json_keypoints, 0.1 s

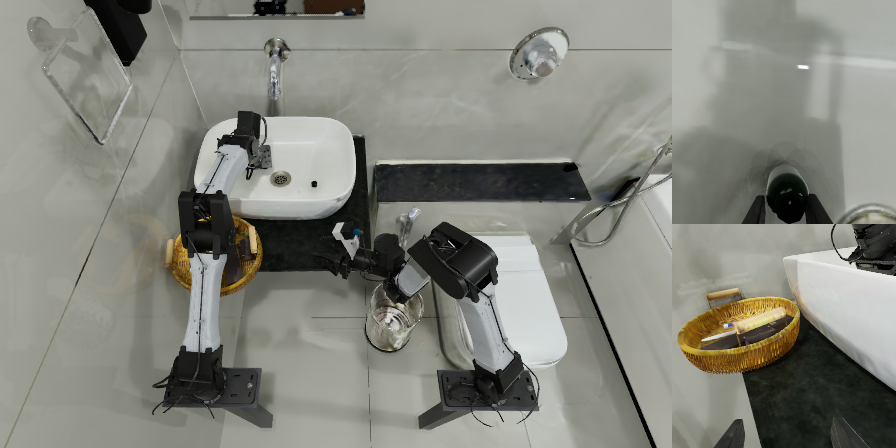R 322 72 84, 33 94 -8, 93 -34 -12, 52. L 635 278 74, 57 7 -82, 11 -99 -1, 25. Camera -151 20 905, 56 1 -83, 1 -100 -1
{"right": {"points": [282.1, -41.0, 93.2, 288.9, 84.0, 88.5, 355.6, 59.5, 79.8]}, "left": {"points": [566.4, 270.1, 172.3, 637.7, 256.0, 74.2, 632.8, 300.8, 74.5]}}

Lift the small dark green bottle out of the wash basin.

{"right": {"points": [281.9, -41.1, 93.1, 288.7, 83.8, 88.4, 355.4, 59.3, 79.7]}, "left": {"points": [570.5, 269.7, 178.9, 646.0, 256.5, 84.1, 641.3, 299.0, 84.1]}}
